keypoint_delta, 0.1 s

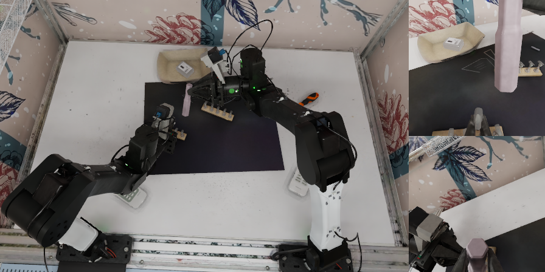R -23 710 469, -99 11 -5, 1 45 89, 19. L -85 800 408, 37 39 84, 91 1 -40, 5. Camera 891, 2 91 42, 100 -2 0

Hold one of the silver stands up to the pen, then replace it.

R501496500500504512500492489 L531516487478522499486521493
